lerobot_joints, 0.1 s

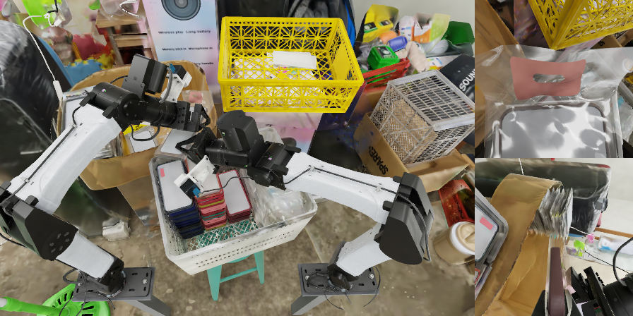R joints 56 85 70 -5 -9 -99, 243 98 982, 39 86 -33, 5 34 94, 14. L joints -29 88 96 -56 12 -13, 339 81 979, 47 -50 -73, -43 -85 30, 93. Camera -170 -26 1528, 57 -1 -82, -2 -100 0
{"right_j1.pos": 55.8, "right_j2.pos": 84.6, "right_j3.pos": 69.6, "right_j4.pos": -4.8, "right_j5.pos": -9.3, "right_j6.pos": -99.2, "right_grip.pos": 15, "left_j1.pos": -28.8, "left_j2.pos": 88.5, "left_j3.pos": 95.8, "left_j4.pos": -55.8, "left_j5.pos": 12.3, "left_j6.pos": -13.4, "left_grip.pos": 98}

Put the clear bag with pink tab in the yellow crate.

{"right_j1.pos": 55.7, "right_j2.pos": 84.1, "right_j3.pos": 69.2, "right_j4.pos": -4.6, "right_j5.pos": -9.5, "right_j6.pos": -99.0, "right_grip.pos": 5, "left_j1.pos": -28.8, "left_j2.pos": 88.5, "left_j3.pos": 95.8, "left_j4.pos": -55.8, "left_j5.pos": 12.3, "left_j6.pos": -13.4, "left_grip.pos": 100}
